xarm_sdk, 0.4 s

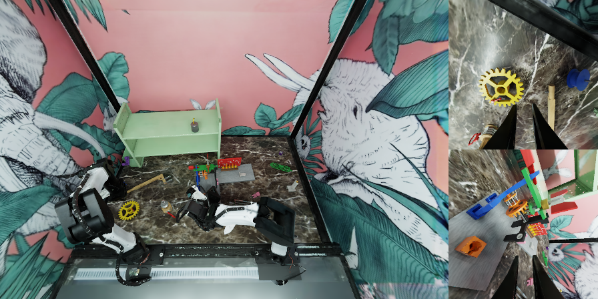R 263 -6 119, 92 -9 -39, 31 -46 83, 19. L 242 444 77, -2 5 -100, 91 42 0, 22. Camera -106 -46 891, 63 -2 -77, -1 -100 2
right.set_servo_cartesian([262.9, -6.1, 118.6, 114.9, -23.3, 74.3])
right.set_gripper_position(172)
left.set_servo_cartesian([242.3, 443.7, 77.1, 179.9, -3.0, 114.6])
left.set_gripper_position(200)

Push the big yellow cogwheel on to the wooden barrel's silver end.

right.set_servo_cartesian([262.9, -6.1, 118.6, 114.9, -23.3, 74.2])
right.set_gripper_position(174)
left.set_servo_cartesian([232.5, 441.0, 66.6, 179.8, -0.5, 118.0])
left.set_gripper_position(204)
